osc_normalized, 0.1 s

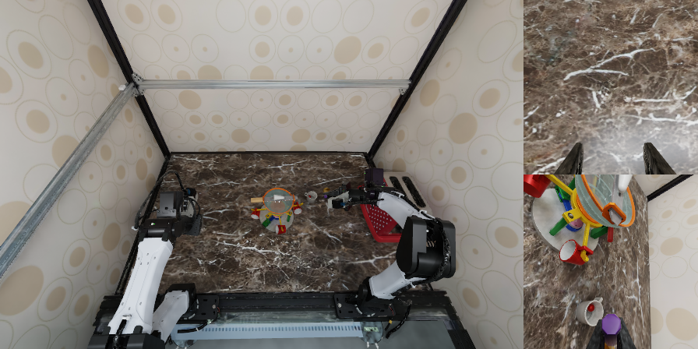R 366 -214 155, 37 79 -49, 67 13 73, 12. L 244 295 174, 53 -7 -85, -14 -99 0, 50. Camera -120 66 885, 63 -2 -77, -2 -100 1

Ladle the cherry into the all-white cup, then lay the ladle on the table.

[0.007, -0.035, -0.007, -0.091, 0.055, -0.026, 0.89, 0.000, 0.000, 0.000, 0.000, 0.000, 0.000, -0.07]
